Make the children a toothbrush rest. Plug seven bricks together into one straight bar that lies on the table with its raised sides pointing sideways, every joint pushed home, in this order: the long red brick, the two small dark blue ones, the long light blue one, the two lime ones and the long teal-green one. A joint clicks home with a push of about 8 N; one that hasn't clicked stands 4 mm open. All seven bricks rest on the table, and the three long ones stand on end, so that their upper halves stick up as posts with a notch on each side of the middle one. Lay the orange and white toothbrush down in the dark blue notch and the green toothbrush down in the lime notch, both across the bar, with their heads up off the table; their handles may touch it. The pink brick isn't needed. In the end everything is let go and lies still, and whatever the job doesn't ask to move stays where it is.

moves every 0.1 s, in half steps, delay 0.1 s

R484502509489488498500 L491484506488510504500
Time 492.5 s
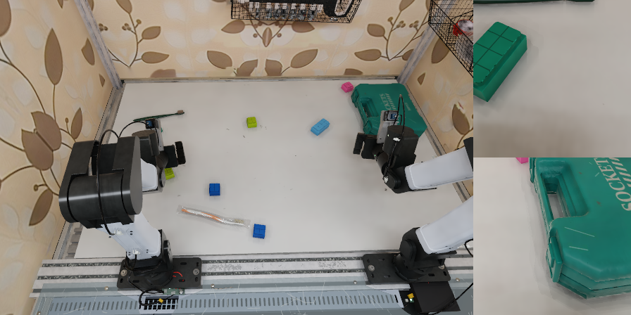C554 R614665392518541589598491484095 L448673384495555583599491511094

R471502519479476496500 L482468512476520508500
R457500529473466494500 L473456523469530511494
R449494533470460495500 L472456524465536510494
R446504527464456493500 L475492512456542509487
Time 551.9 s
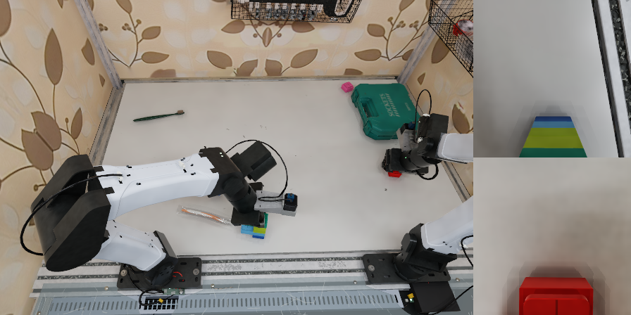C554 R631684375506591542599500487060 L522664319542590493486499401031

L489508498
L489508498
L491506496
L491506496
L491506496
L489506498
L491506496
L491506496
L491506496
L508490503502500497490
L523474508504502486490
L523458508504502486490
L523442508504502486490
L523442508504502486490
L528444512507502483490
L538444518510502478490
L542444520511502476490
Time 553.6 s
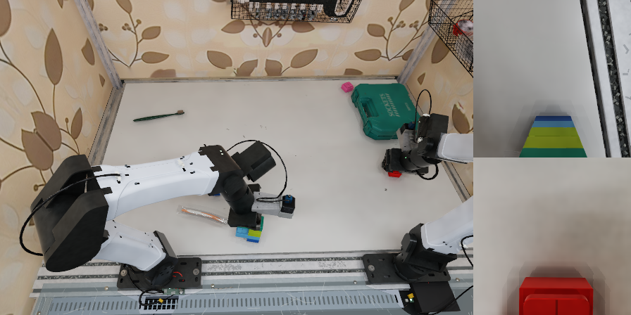C554 R631684375506591542599500487060 L519663317538592490486495401031

L545446523512502474490
L547446524512502474490
L537438527511486476490
L524438525508470481490
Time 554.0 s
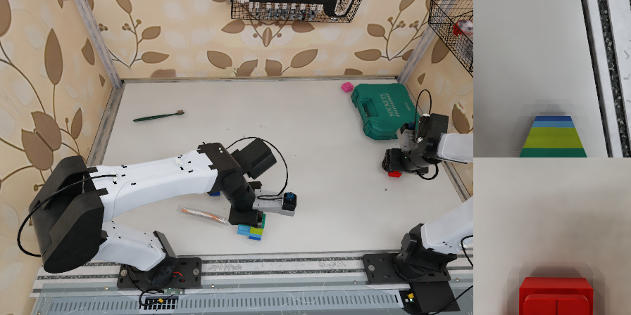C554 R631684375506591542599500487060 L520661318539591491485497401031

L505448525503456488490
L488460528501448496490
L479474532498442499490
L472480534499440502490
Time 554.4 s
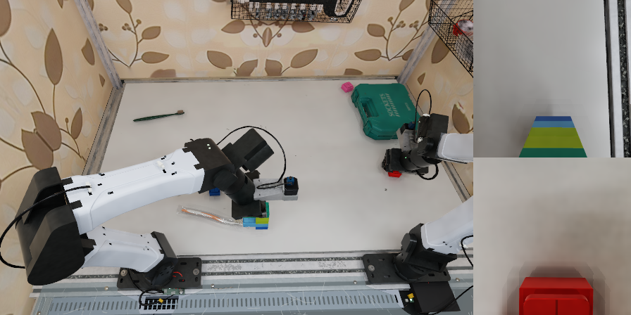C554 R631684375506591542599500487060 L521652321548588502503501400031

L469486539499440502490
L464492543499438502490
L462496547499438502490
L458500549499438502490
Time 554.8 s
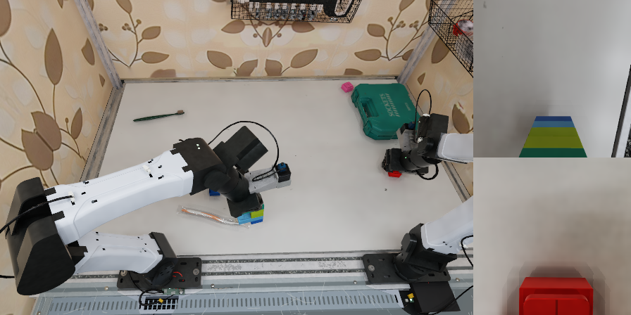C554 R631684375506591542599500487060 L518650324546588512525500403031

L456504548499438502490
L455506547498438503490
L454510544498438503490
L452510543498438503490
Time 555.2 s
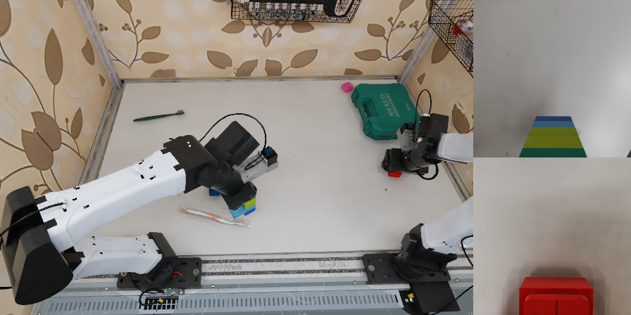C554 R631684375506591542599500487060 L512648331540588524553499415031

L450510543499438502490
L450508543501438503490
L449510545501438503490
L450510543499438504490
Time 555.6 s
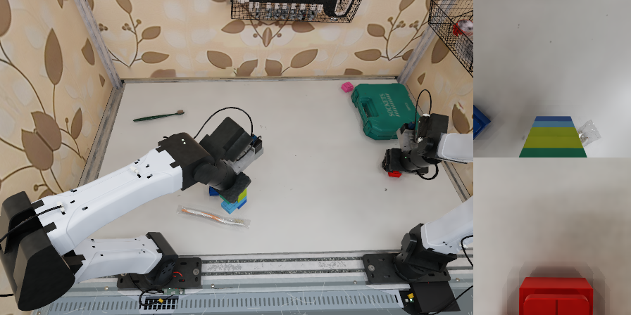C554 R631684375506591542599500487060 L507648336533589531572498430031

L449512545499438504490
L450512543499438504490
L451514544499438504490
L452514543501438503490
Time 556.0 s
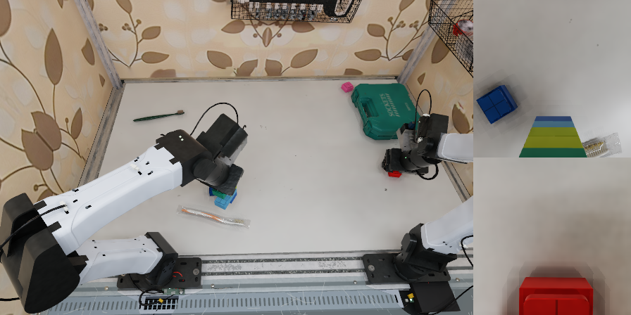C554 R631684375506591542599500487060 L500650341522590538589497455031

L457514543502442504490
L462512539502446504490
L467512536504454505490
L477506528505466503490
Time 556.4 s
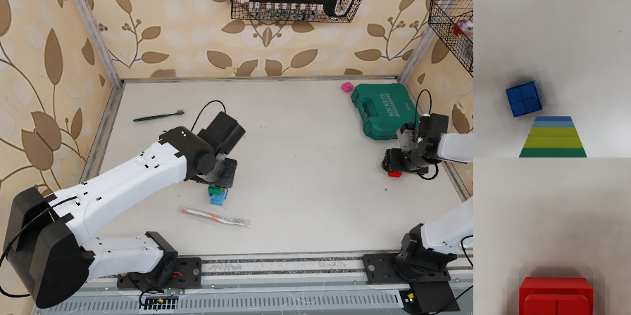C554 R631684375506591542599500487060 L494652345511591540598498478031

L478504526506470502490
L481506526506472502490
L480508527505472503490
L480512527506472506490
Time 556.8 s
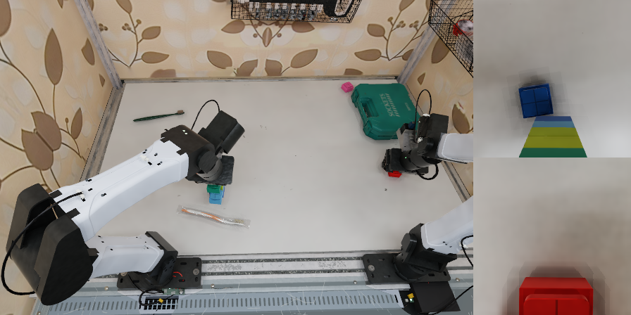C554 R631684375506591542599500487060 L492653347507591540599497490031

L478512529507470504490
L481508526507476504490
L485504523507480504490
L488504518507486504490
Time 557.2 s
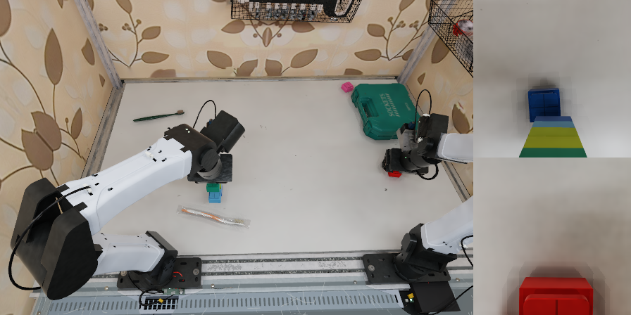C554 R631684375506591542599500487060 L491654348503591540600498498031

L489504517507490504490
L489502517507490504490
L489502517507492504490
L491502513504492505490
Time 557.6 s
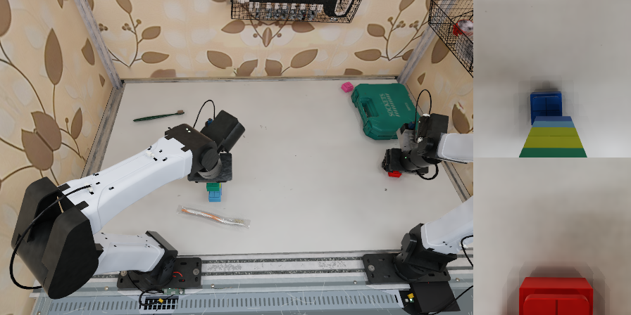C554 R631684375506591542599500487060 L490654349502591541600498501031

L493504510502496504490
L495502504
hold
hold
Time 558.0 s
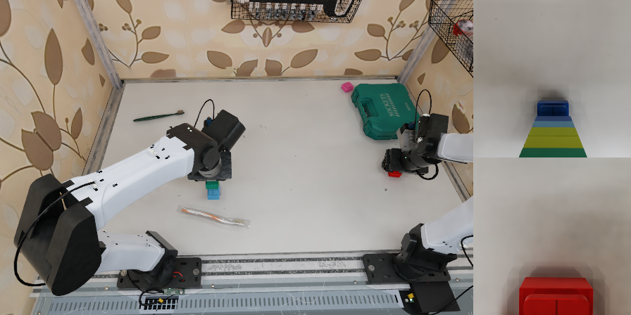C554 R631684375506591542599500487060 L489655351498590543600500504031

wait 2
L501504503
L500508507
L499512512500500500490
L499518512
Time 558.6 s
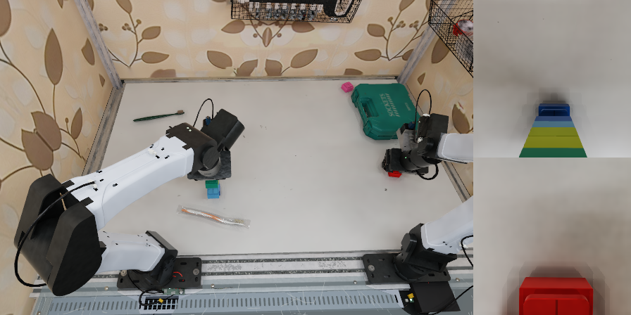C554 R631684375506591542599500487060 L489654352498590544600499505031

L502518508
L501518503
L501516498
L501516496
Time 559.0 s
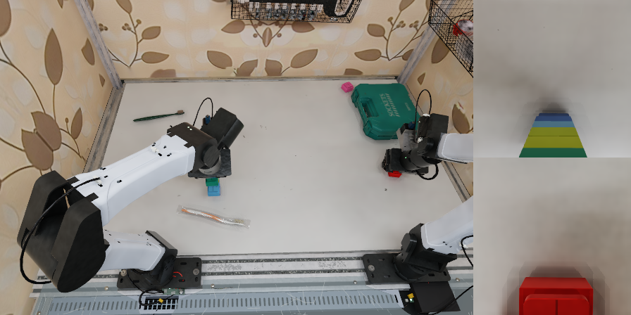C554 R631684375506591542599500487060 L489655353498590544600499506031

L502516494
L502514494
L502512494
L502512494
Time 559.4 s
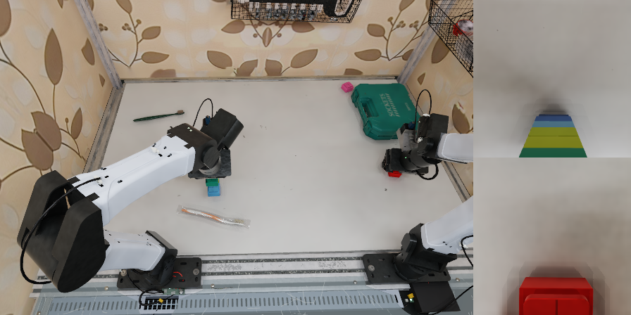C554 R631684375506591542599500487060 L489656354498589545600499506031

L502512494
L501510496
L502508497
L502504497
hold
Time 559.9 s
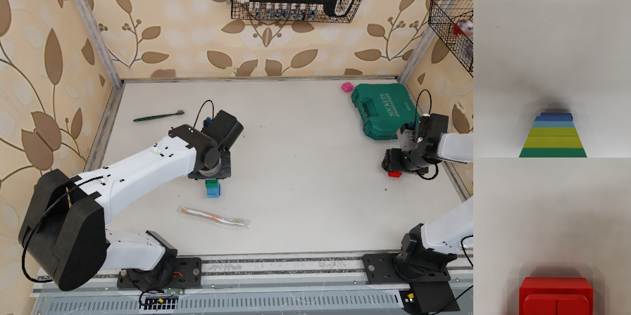C554 R631684375506591542599500487060 L488657353498590544600500505031

hold
hold
hold
hold
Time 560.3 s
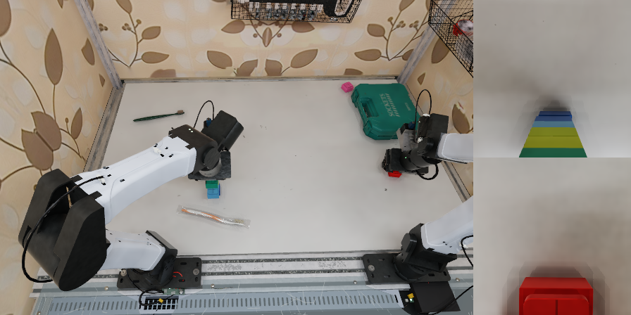C554 R631684375506591542599500487060 L489658353498590543600500505031

hold
L502498501
L503498499
L503498499
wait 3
L499500502
L499502502
L499504502
L498504499
L498506499
L498506499
L496510495499498502490
L495514489496500502490
L492518487493500503490
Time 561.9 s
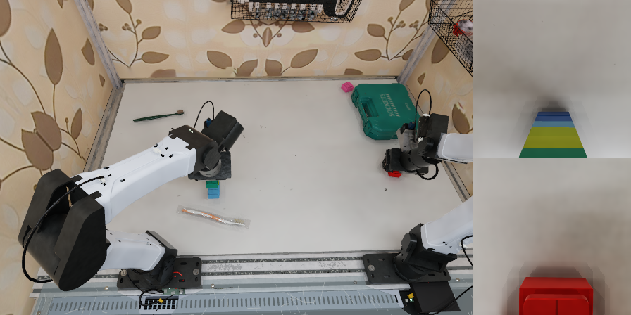C554 R631684375506591542599500487060 L489658353498590543600499505032

L492516487495498504490
L492516487495500504490
L492516487495500504490
L492516487493500503490
L492516487493500503490
L492516487493500503490
L492516487495500504490
L493512488495500504490
L495508489495500504490
L494508491
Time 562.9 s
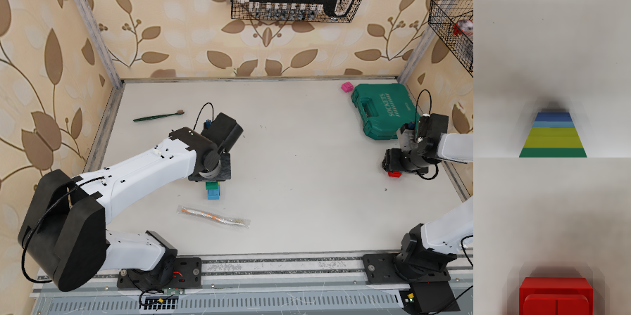C554 R631684375506591542599500487060 L489659353498590543600499505032

L494508494
L494506494
L494506494
L494506494
L494506494
L494506494
L494506494
L494506494
L494506494
L494506494
L502490508506498499490
L508474524513498494490
L506458523513498494490
L507442522513498494490
L510442521513500494490
L512444525516500494490
L517446533518500491490
L519446537521500490490
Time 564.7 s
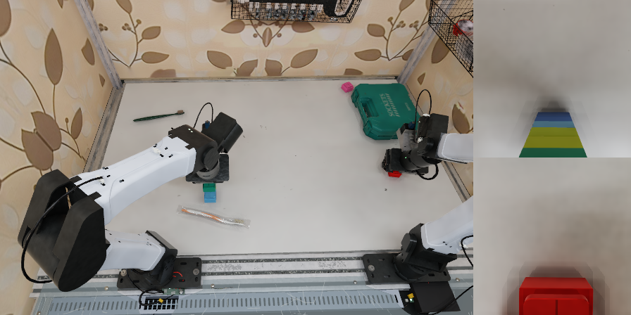C554 R631684375506591542599500487060 L487658351496592540600503505031

L521444540522500488490
L523446542523500487490
L519452537522500488490
L514466526517500492490
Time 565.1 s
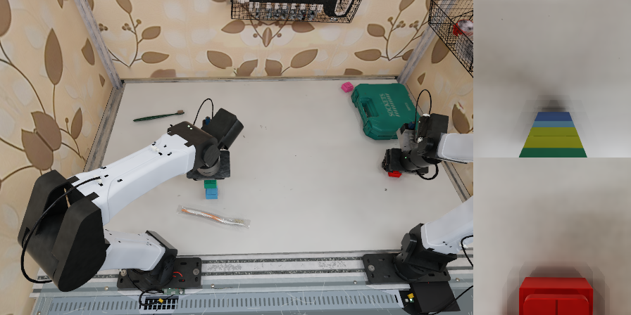C554 R631684375506591542599500487060 L488656352497591541600501505031

L507480514511500495490
L503490509
L502498504
hold
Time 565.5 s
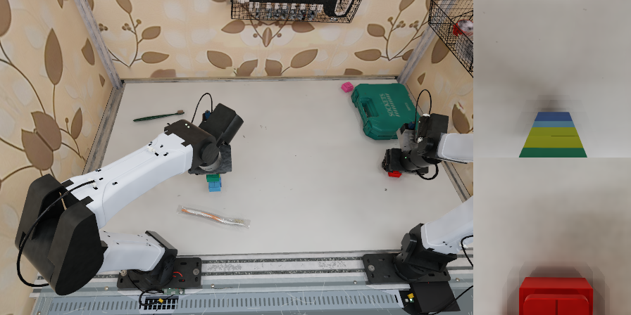C554 R631684375506591542599500487060 L489652355500588548600497506031

hold
hold
hold
R494466498500502500500
R488432499
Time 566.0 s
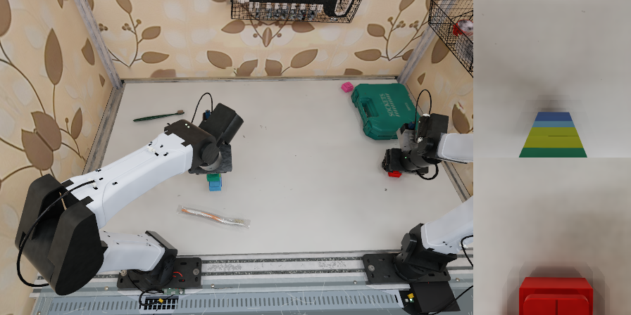C554 R631684375505591541599500487060 L490652355500588548600497505031

R473406501503506499500
R456392505503508499500
R432430493497508501500
R422470484492510502500
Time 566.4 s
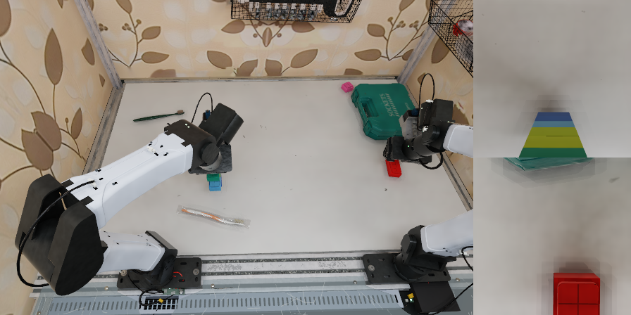C554 R627671377506589545599500487060 L490652355500588548600497505031

R417496481489512502500
R448498485493514500500
R451494494498516499500
R446492502501518498500
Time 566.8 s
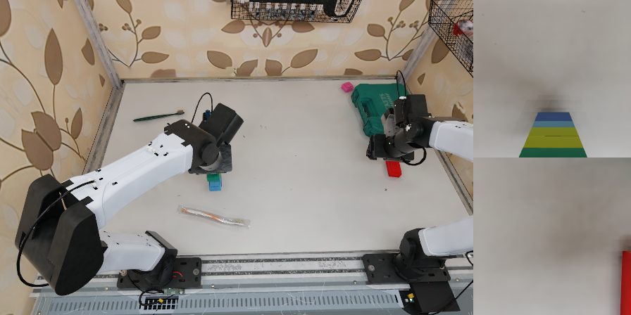C554 R612668375505591541599500488060 L490652355500588548600497505031

R426490506503514499500
R445492507503514499500
R449496505501516498500
R445496504501516498500
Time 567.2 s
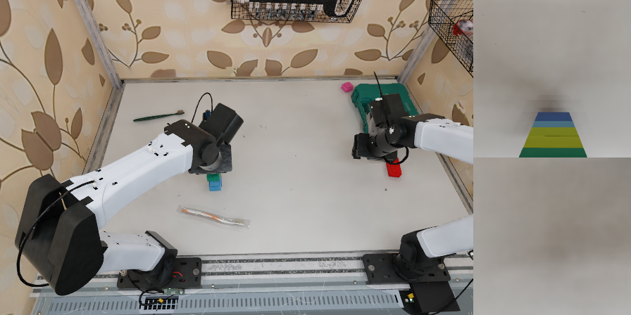C554 R601667375505591542599501485060 L490652355500588548600497505031

R425496505501514498500
R446494505501512498500
R451496506501514498500
R446496505499516497500
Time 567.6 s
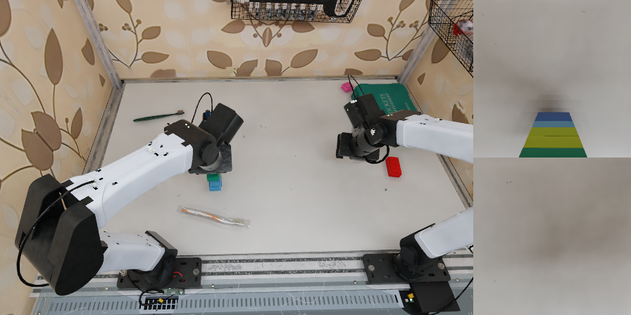C554 R589667376506591542599501484060 L490652355500588548600497505031

R427496505501514496500
R445496504501512498500
R450498500502514497500
R447498501501514496500
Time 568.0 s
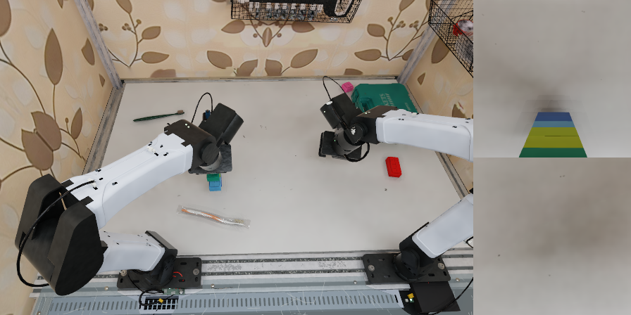C554 R578667376506591541598502481060 L490652355500588548600497505031

R428498503501514496500
R446498502501510496500
R451498501501512496500
R450498500502514494500
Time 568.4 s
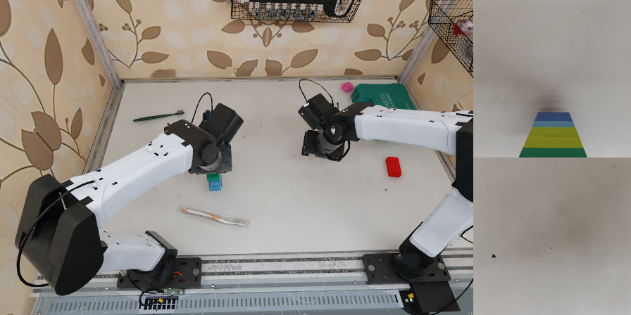C554 R566667377506591541598503479060 L490652355500588548600497505031

R428498503502512494500
R446500498502510494500
R451502498500510493500
R451502498500512493500
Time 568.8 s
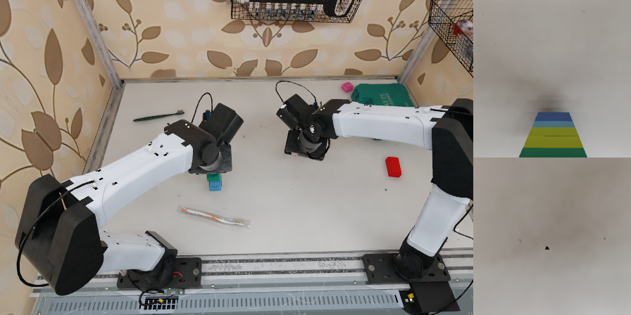C554 R554667377507591541597503477060 L490652355500588548600497505031

R431500502500510493500
R451502498500508493500
R455508496501510491500
R453512495501510491500
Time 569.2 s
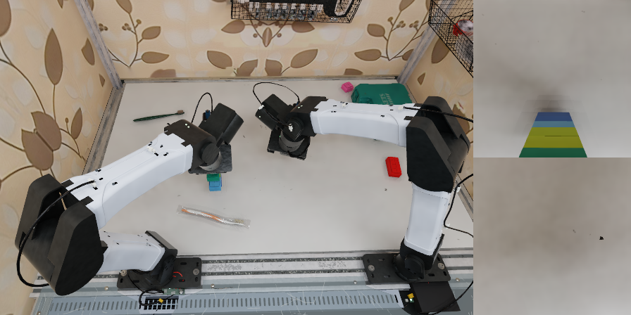C554 R543666378506591541597505475060 L490652355500588548600497505031

R433516499501510491500
R455514496501508491500
R469530496501508491500
R485544497501510488500
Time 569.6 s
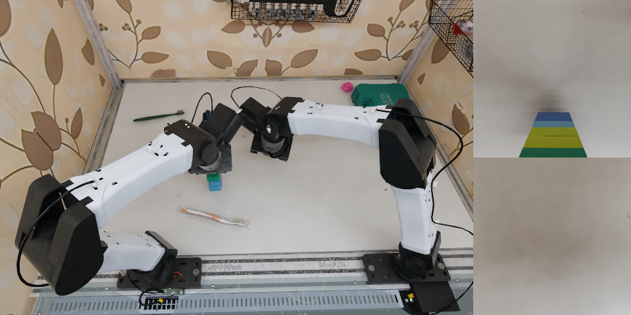C554 R531668378507591541596505473060 L490652355500588548600497505031

R480550501502508489500
R477550499501506491500
R481540499503506492500
R488520504505504496500
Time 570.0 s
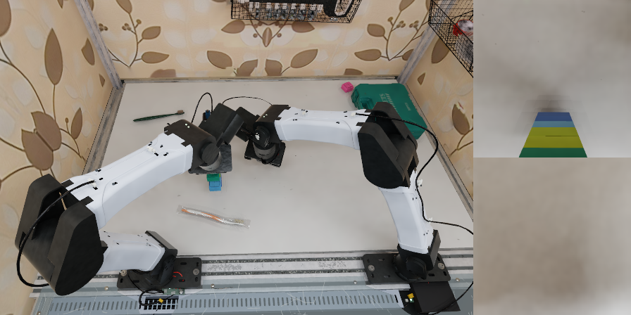C554 R528676377511592539595502470060 L490652355500588548600497505031

R495518504505504496500
R502518504506502494500
R503524502504502493500
R507526500503502492500
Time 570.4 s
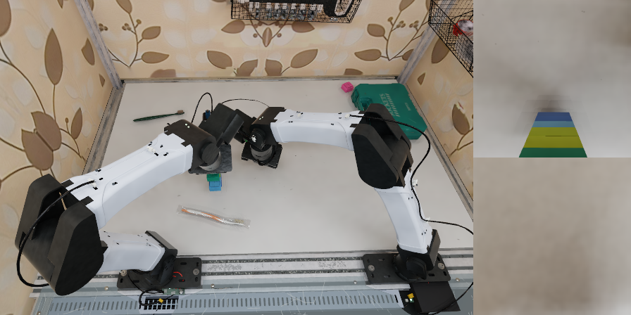C554 R526677378510591539595504469060 L490652355500588548600497505031

R509532497502502489500
R512534496502502489500
R513536494502502489500
R513536494502502489500
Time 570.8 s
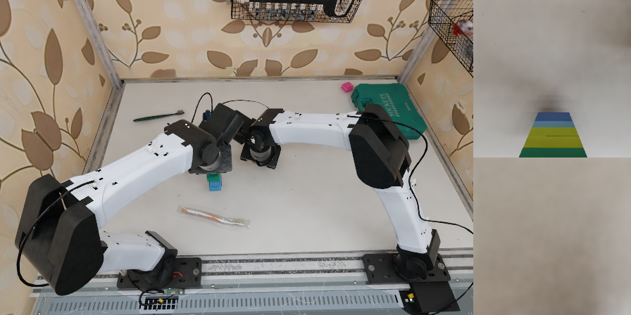C554 R525679378509591540595504469060 L490652355500588548600497505031

R512530496502502489500
R511524495501500491500
R511520495501500491500
R513518494502500489500
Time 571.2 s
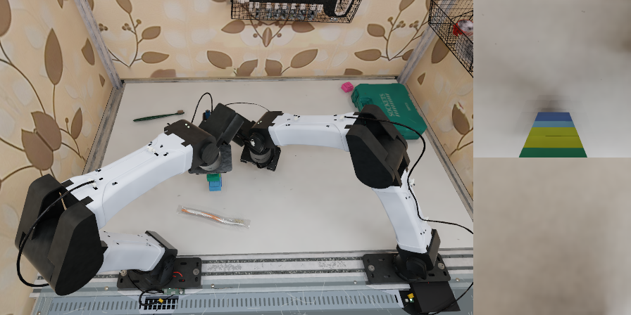C554 R525681378509591540595504468060 L490652355500588548600497505031

R513518494502500489500
R513518494502500489500
R511516495501500491500
R507510497500500493500
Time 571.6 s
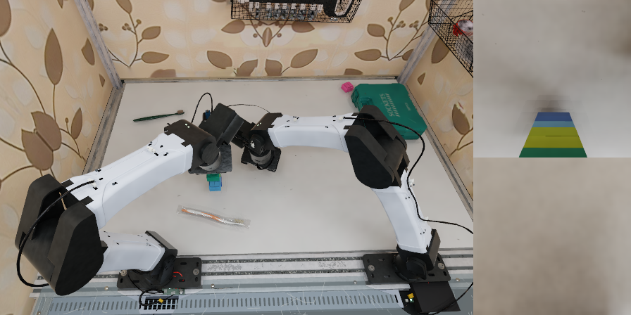C554 R526682378511591540595503468060 L490652355500588548600497505031

R506504499
hold
hold
hold
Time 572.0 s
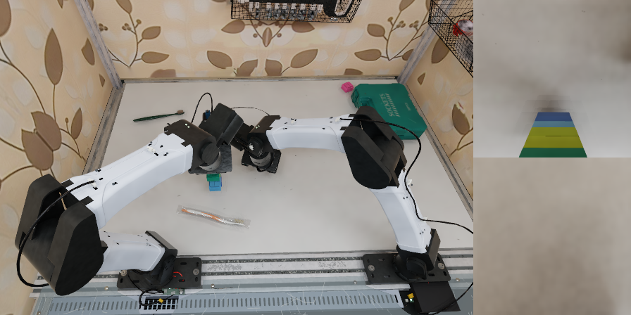C554 R527683378513590541595500469060 L490652355500588548600497505031

hold
R500498500499502502528
R499498502499500502528
R497498501499500502516
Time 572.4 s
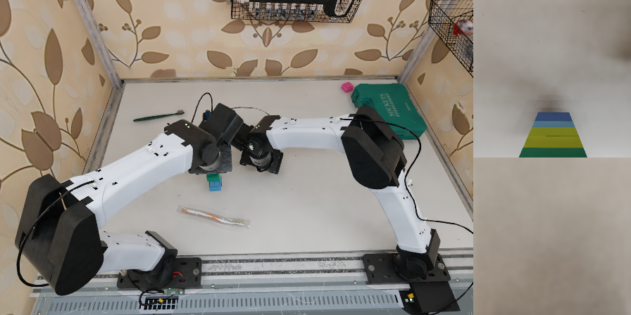C554 R527683378513590541595500468080 L490652355500588548600497505031

hold
R497496501
R497496501
R497480498
R494462494
R494446491
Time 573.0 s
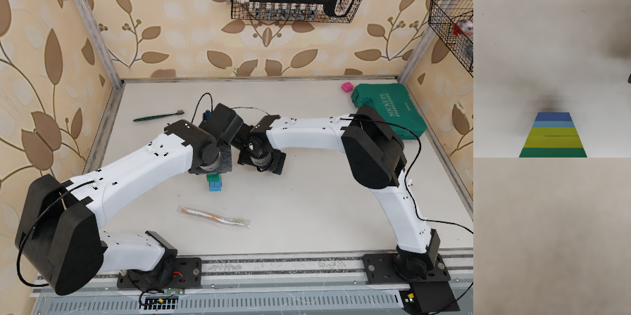C554 R527683378514590540595499468087 L490652355500588548600497505031

R493436486
R524422485501510503500
R554408488502520504500
R582418492502526504500
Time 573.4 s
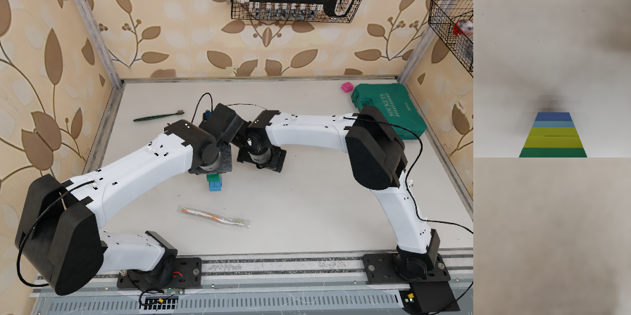C554 R527677376515591539594498467087 L490652355500588548600497505031

R598442493502528504500
R610472496500528500500
R582490496500520500500
R572490500503518502500
